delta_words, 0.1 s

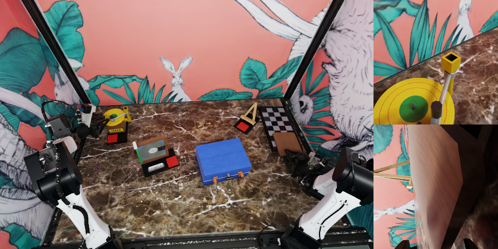R 446 787 456, -30 33 89, 11 94 -31, 40. L -382 675 583, 55 25 80, 82 0 -57, 28. Camera 827, -1 78 63, 100 1 0

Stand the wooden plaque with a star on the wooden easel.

R right 4 down 4 away 9 cw 2 open 1 L right 0 tipaway 0 open 1
